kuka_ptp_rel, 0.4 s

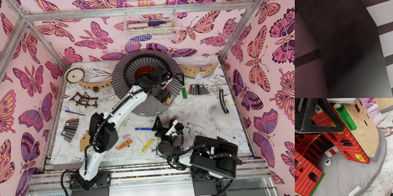R joints 67 106 20 70 67 48, 261 -91 106, 99 -4 -13, -11 -83 -55, 88. L joints -43 134 127 -54 2 6, 415 -84 139, 33 -35 -88, -75 -66 -2, 80. Camera 25 7 869, 44 -2 -90, -6 -100 -1

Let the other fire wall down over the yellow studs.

R: GRIP(87.8)
L: PTP_REL {A1 0.00, A2 0.07, A3 0.15, A4 -0.13, A5 -0.01, A6 0.00}
L: GRIP(91.7)
